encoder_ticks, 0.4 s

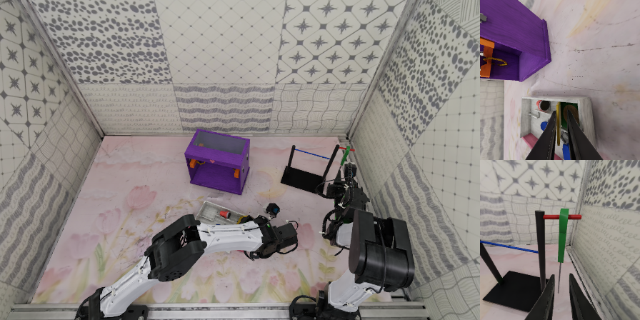R joints -16 92 23 65 -3 -6, 400 -414 168, 97 -24 -8, -23 -97 11, 21. L joints -70 141 108 -57 -53 -29, 287 -82 41, 74 27 -62, -33 -66 -68, 16. Camera -117 -56 884, 63 -1 -78, -1 -100 1
1868,3097,2311,2792,2018,1976,21,1257,3651,3279,1402,1445,1712,16

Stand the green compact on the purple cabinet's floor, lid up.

1864,3050,2258,2779,2022,1974,22,1259,3632,3264,1420,1456,1717,16
